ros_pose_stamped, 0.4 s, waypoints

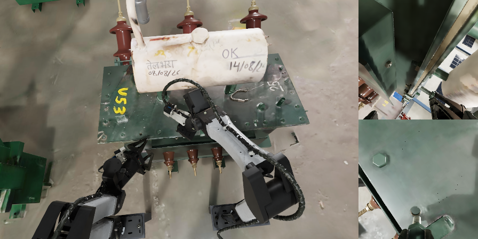R 337 -44 44, 21 42 -88, 82 -57 -8, 16. L 275 92 18, 72 -60 -35, 53 16 83, 76. Camera 58 -22 803, 38 -2 -92, -10 -100 -1
right_pose: {position: {x: 0.3371, y: -0.0438, z: 0.0438}, orientation: {x: -0.865, y: -0.440, z: -0.196, w: 0.143}}
right_gripper: {position: 0.0165}
left_pose: {position: {x: 0.2749, y: 0.0918, z: 0.0181}, orientation: {x: 0.637, y: 0.519, z: 0.112, w: 0.559}}
left_gripper: {position: 0.0759}

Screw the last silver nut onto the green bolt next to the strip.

right_pose: {position: {x: 0.3388, y: -0.0403, z: 0.0328}, orientation: {x: -0.868, y: -0.439, z: -0.185, w: 0.143}}
right_gripper: {position: 0.0135}
left_pose: {position: {x: 0.2747, y: 0.0918, z: 0.0178}, orientation: {x: 0.637, y: 0.519, z: 0.112, w: 0.559}}
